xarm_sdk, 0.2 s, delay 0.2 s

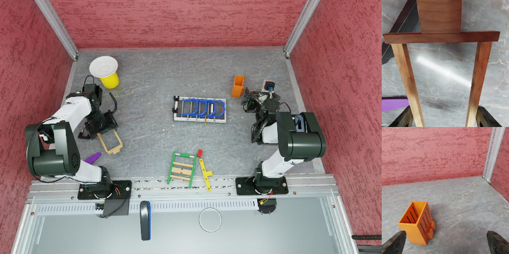R 377 -326 125, 98 -8 -17, -9 -99 -7, 99. L 225 319 58, 0 1 -100, 51 -86 -1, 71. Camera -195 -17 917, 46 -2 -89, -3 -100 0
right.set_servo_cartesian([377.0, -326.0, 125.4, -157.7, -79.2, -27.1])
right.set_gripper_position(846)
left.set_servo_cartesian([225.4, 318.9, 57.7, -179.5, -0.4, 30.3])
left.set_gripper_position(604)

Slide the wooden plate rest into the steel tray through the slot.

right.set_servo_cartesian([376.9, -326.1, 125.3, -157.7, -79.2, -27.2])
left.set_servo_cartesian([254.8, 297.1, 55.9, -180.1, -0.3, 45.2])
left.set_gripper_position(256)
